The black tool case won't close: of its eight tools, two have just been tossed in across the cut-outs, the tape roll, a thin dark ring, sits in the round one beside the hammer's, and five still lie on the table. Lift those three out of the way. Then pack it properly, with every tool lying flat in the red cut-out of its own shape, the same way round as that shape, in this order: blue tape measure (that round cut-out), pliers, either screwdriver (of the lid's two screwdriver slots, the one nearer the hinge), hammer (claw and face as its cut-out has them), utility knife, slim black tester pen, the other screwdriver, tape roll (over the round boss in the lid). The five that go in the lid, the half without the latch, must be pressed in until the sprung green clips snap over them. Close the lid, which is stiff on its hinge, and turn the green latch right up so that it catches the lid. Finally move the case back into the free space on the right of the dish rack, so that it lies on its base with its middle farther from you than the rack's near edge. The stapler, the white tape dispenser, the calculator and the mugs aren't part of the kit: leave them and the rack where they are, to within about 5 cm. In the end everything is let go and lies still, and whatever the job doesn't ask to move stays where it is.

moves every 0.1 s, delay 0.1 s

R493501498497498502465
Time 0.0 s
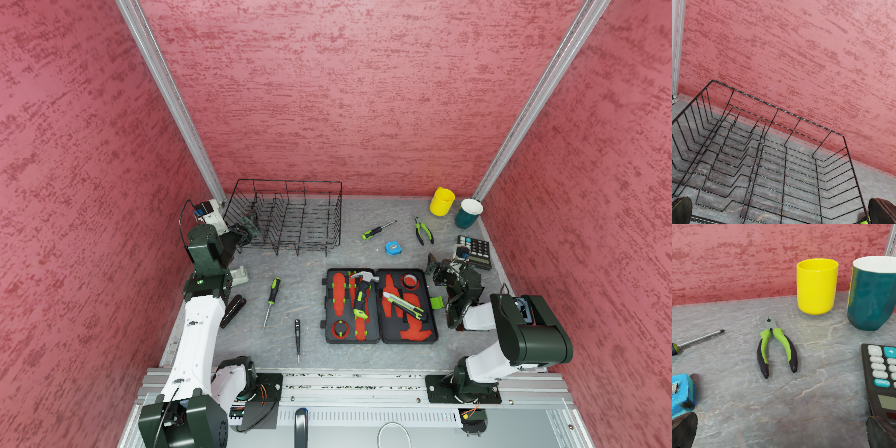C552 R594700375504524597599509493098 L434652375505519598589455504100

R486501496493497505465
R474501492488495508481
R466499491484493511500
R463502491479493512500
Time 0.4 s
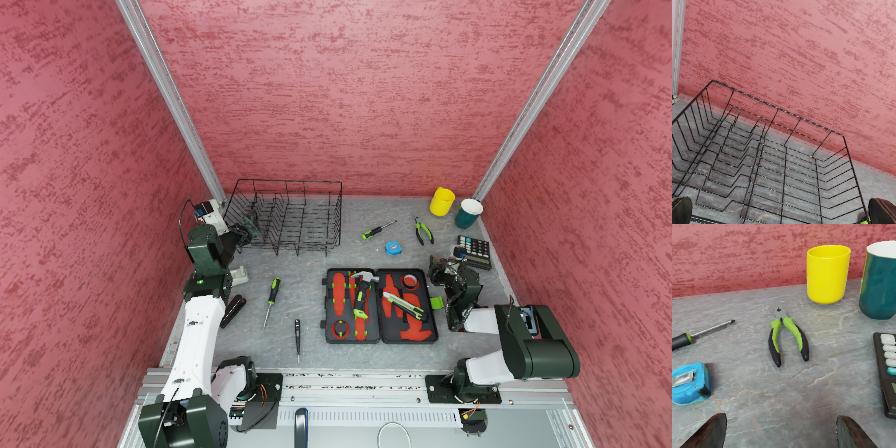C552 R588699373498532595599514498064 L434652375505519598589455504100

R463508489475494512500
R462514485472495511500
R462517481470496510500
R463515480470497509500
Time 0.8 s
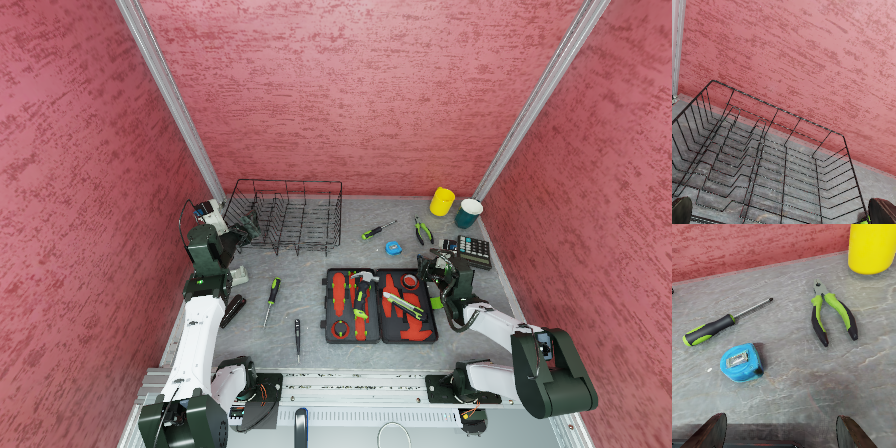C552 R577699372487547587597523502064 L434652375505519598589455504100

R463511480470498508500
R463508480471499506500
R463509479470500505500
R464513478469501502500
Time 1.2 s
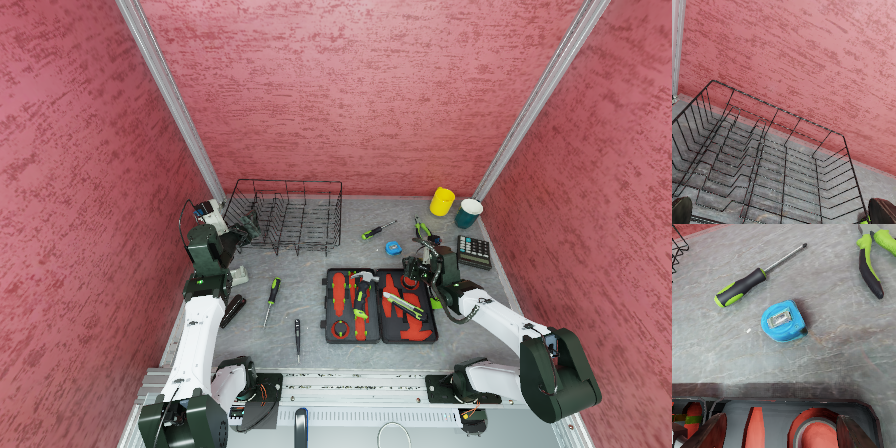C552 R564699369478566572595532500064 L434652375505519598589455504100

R465513476468501500500
R465511476469502498500
R465509476470503497500
R465508475470504495500
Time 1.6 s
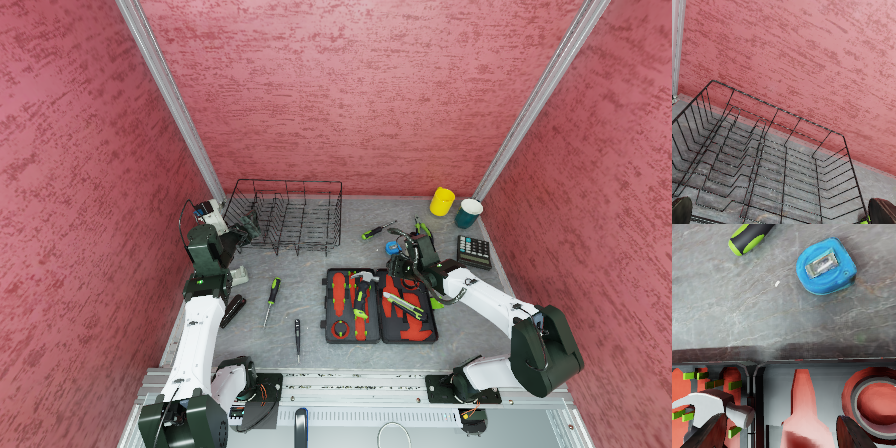C552 R550702366475583550594532493064 L434652375505519598589455504100

R465508473470504493500
R466507473471504490500
R470506473473504489500
R482506475478504490500
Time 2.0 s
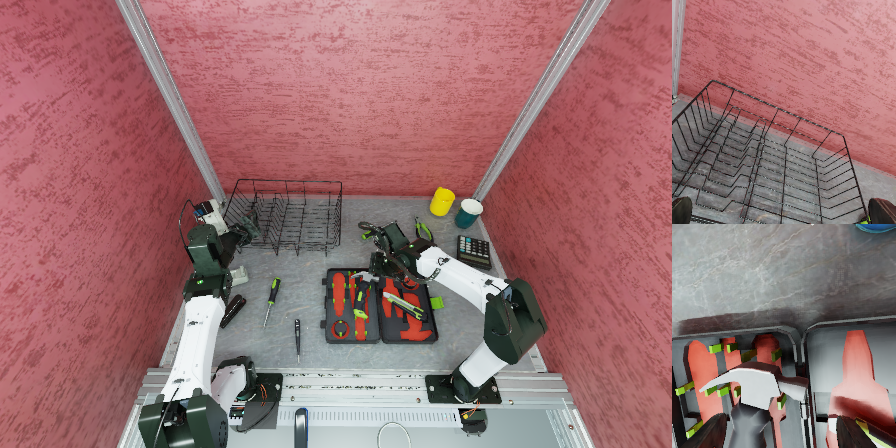C552 R533703362480595525596524485064 L434652375505519598589455504100

R489505477482505489500
R493504479484504489500
R490502483486503490500
R492502485488503491500
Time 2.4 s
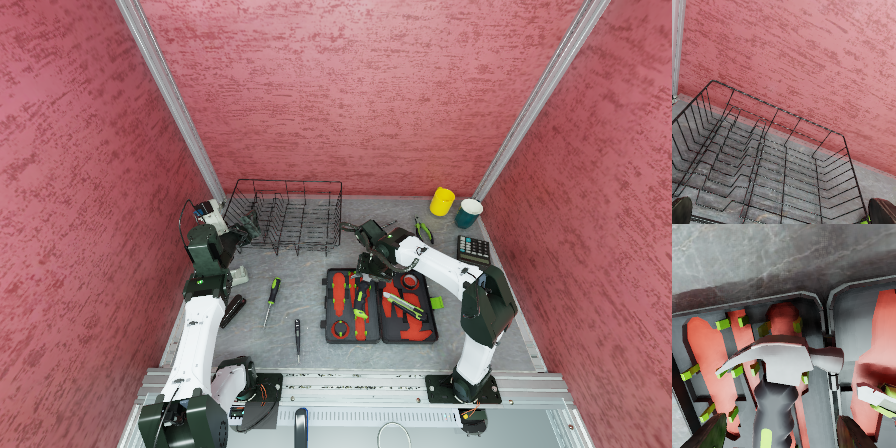C552 R527704359487599512597515480064 L434652375505519598589455504100

R496503485490502491500
R499502487491502493500
R499502488492501493500
R498501489493501493500
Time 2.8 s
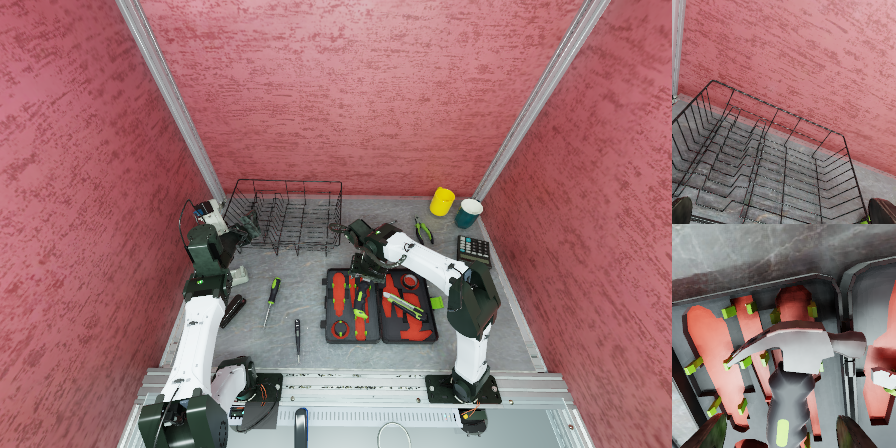C552 R524705357491599506597510478064 L434652375505519598589455504100

R496501490493501493500
R496502489493501493500
R499502491494501494500
R503502491495501495500
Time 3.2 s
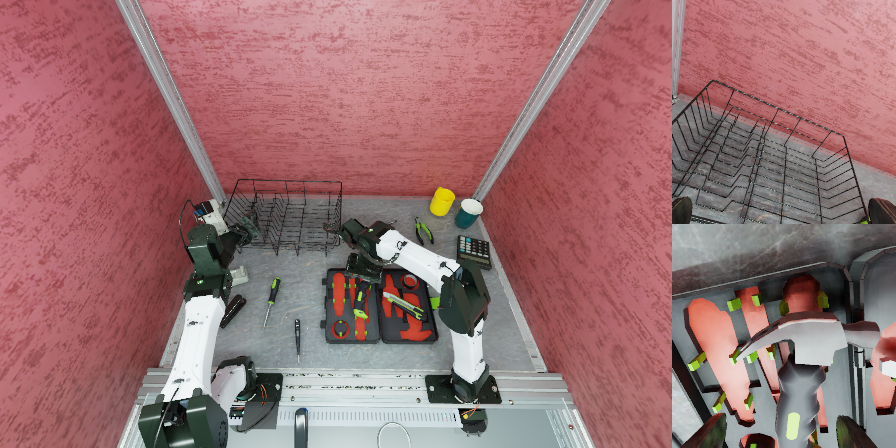C552 R521705356494600502597506477064 L434652375505519598589455504100

R505501492496501495500
R504501493497500496500
R503501494497500496500
R503501495497500497500
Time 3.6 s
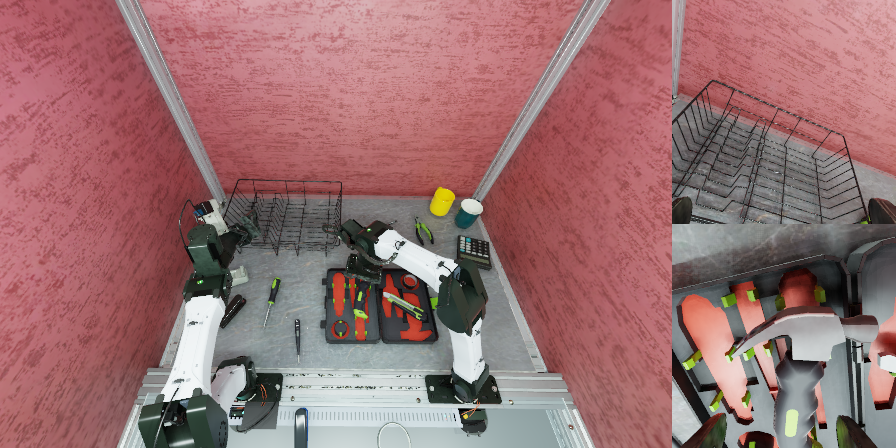C552 R522705356496600501597504476064 L434652375505519598589455504100

R502501496498500497500
R503501497
R502500498
hold
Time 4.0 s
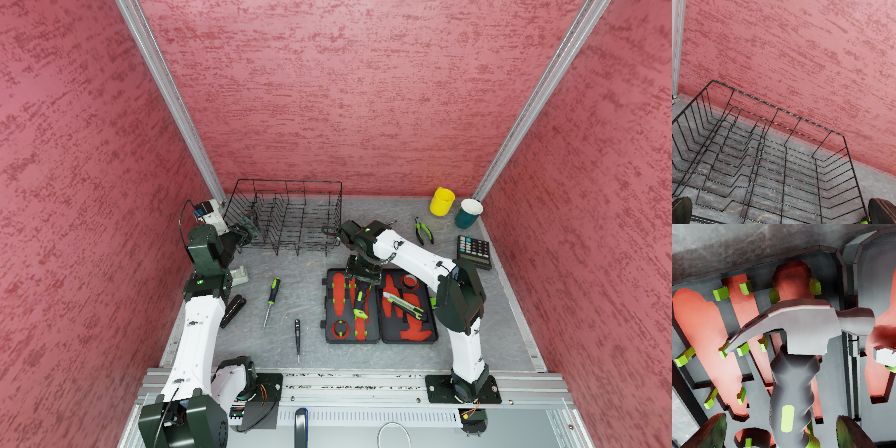C552 R522705354498600498597502476064 L434652375505519598589455504100

hold
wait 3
R503506495498498502500
R506511489496496504500
R505518487496496504500
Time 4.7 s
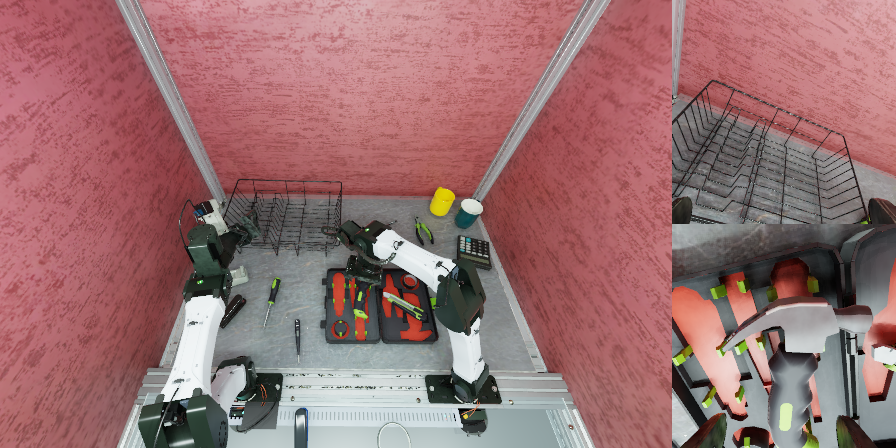C552 R522706354498600497597501477064 L434652375505519598589455504100

R502516489497496505500
R496508496501497507500
R495504500502498508500
R496500500502498507500
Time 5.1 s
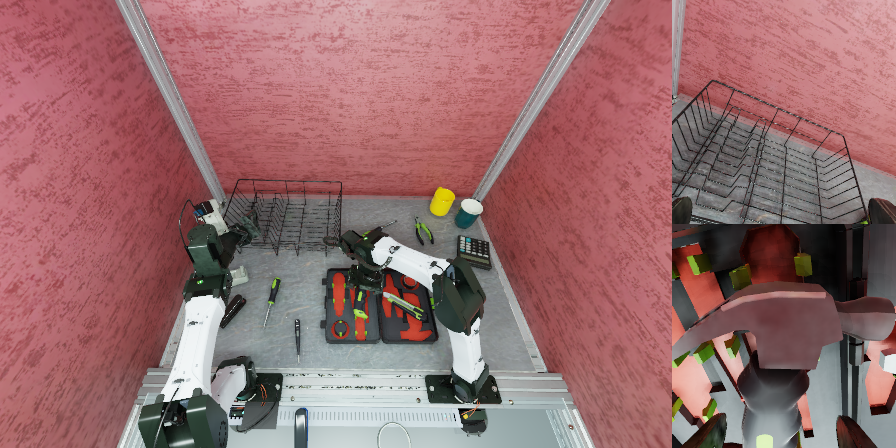C552 R524715350499600492598499479064 L434652375505519598589455504100

R496498500502498506500
R497498500502498506500
R498500499502499505500
R499501498501499504500
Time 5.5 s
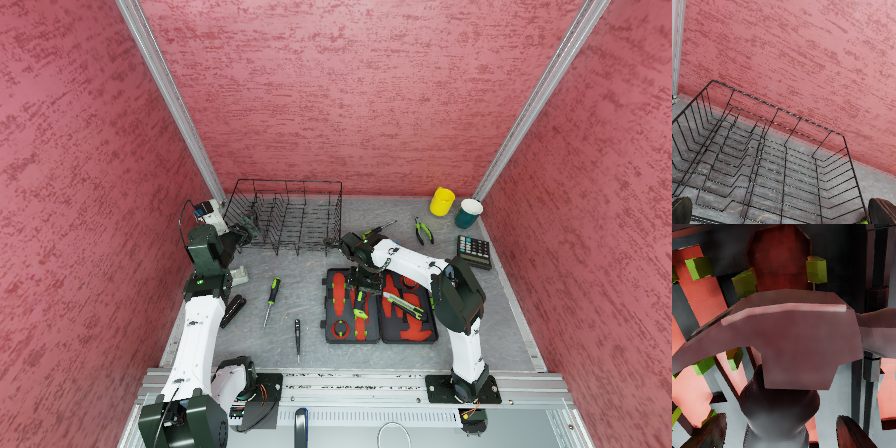C552 R523717350498600493598501479064 L434652375505519598589455504100

R498499499501499505500
R498497500501499505500
R499496498501499504500
R499495498501499504500
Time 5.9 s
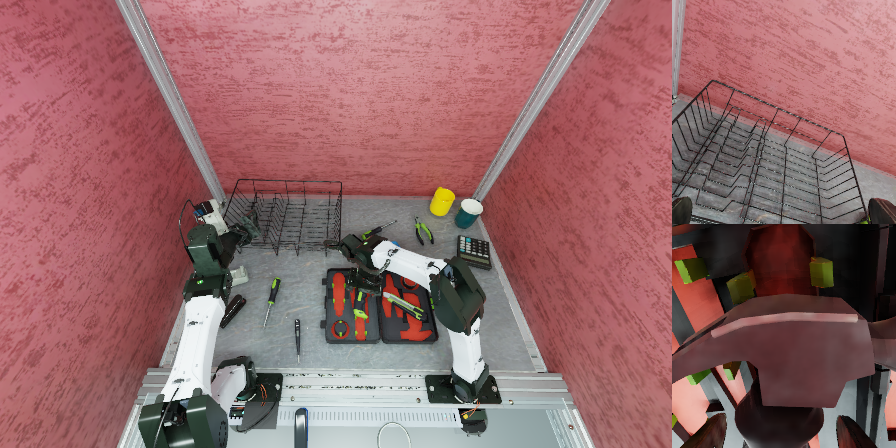C552 R523719350497600494598502479064 L434652375505519598589455504100

R500494498500499503500
R500494498500499503500
R500493498500499503500
R500494498500499503500
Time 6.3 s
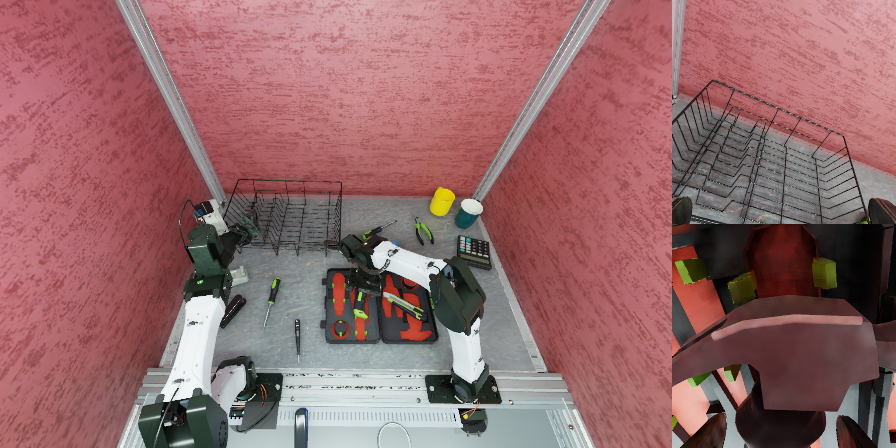C552 R523719350496600494598502480064 L434652375505519598589455504100

R500494499501499503500
R499496500
hold
hold
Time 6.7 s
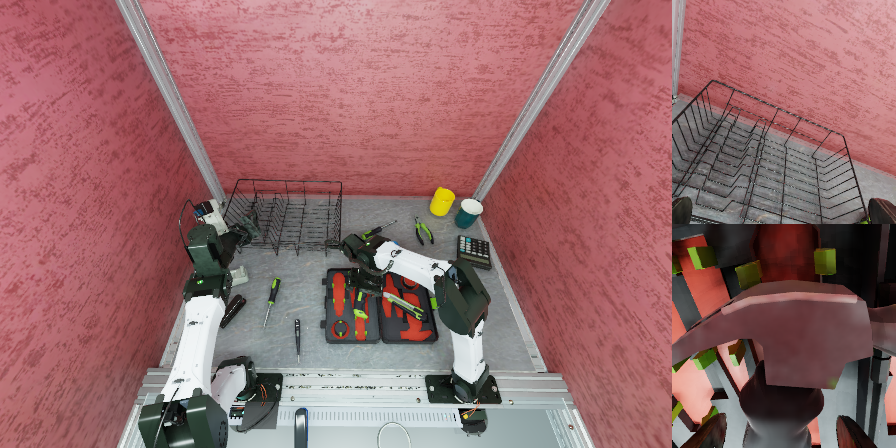C552 R523717350494600494598505481064 L434652375505519598589455504100

hold
hold
hold
R501501500499500499460
R501501500499500499460
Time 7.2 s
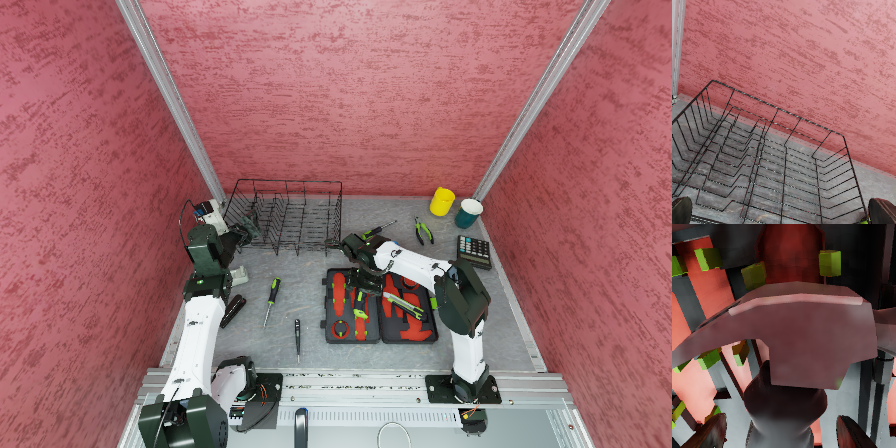C552 R523717350494600495598505481045 L434652375505519598589455504100

R500501500500500500460
R500501500500500500460
R500501500500500500460
R500501500500500500460
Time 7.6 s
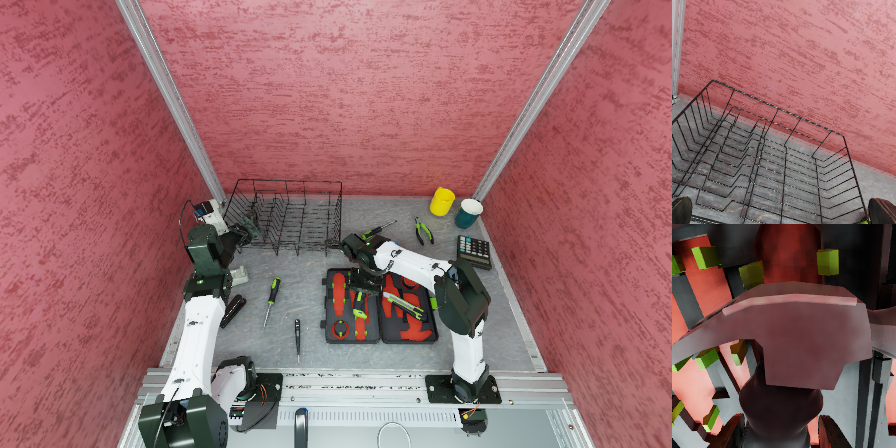C552 R523717350494600494598505481043 L434652375505519598589455504100

R501487500
R503473501
R516466498500493500490
R527461497502488501490
R531465496503487501490
R538473492503483501490
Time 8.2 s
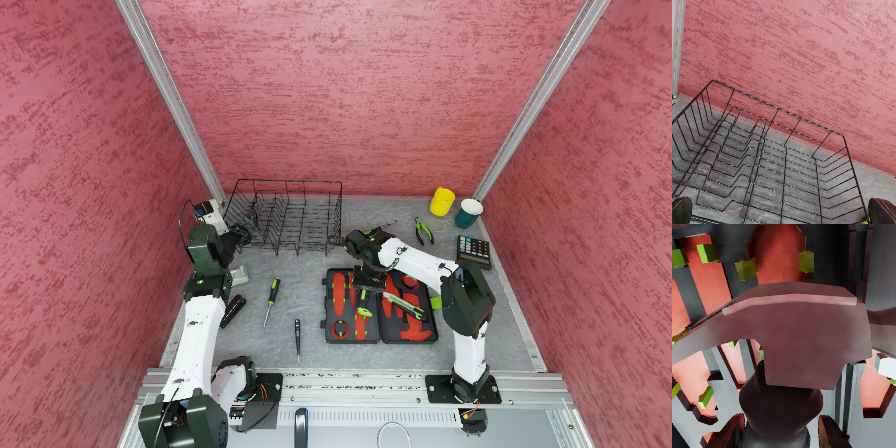C552 R528710349494600494599505488043 L434652375505519598589455504100

R542484489502480500490
R537493490502481499490
R538494493503480500490
R537492495504478501490
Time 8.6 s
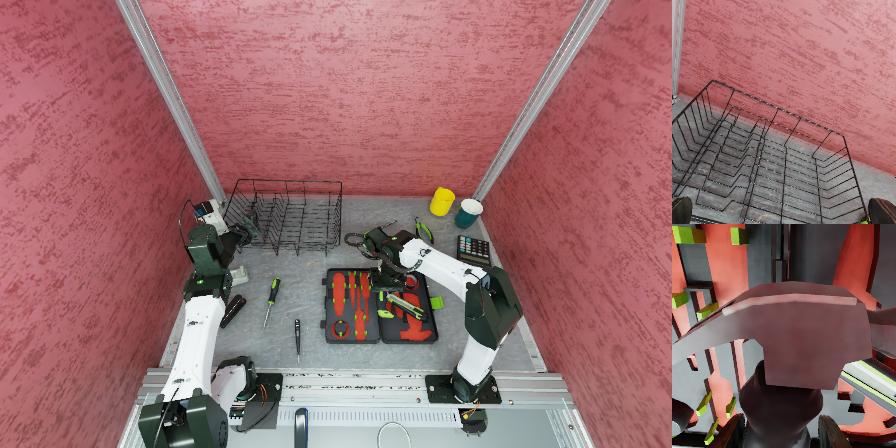C552 R540708346496600492600505505043 L434652375505519598589455504100

R533491497505480502490
R535491498505479502490
R536493498506477501490
R531494498505479501490
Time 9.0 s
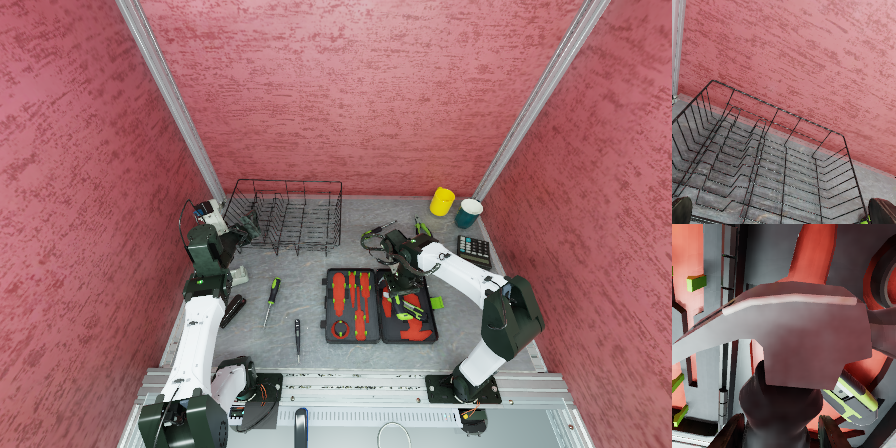C552 R551708343495600494597506523043 L434652375505519598589455504100

R534495499505478500490
R536495501505476500490
R531496501504479500490
R534496502504477500490
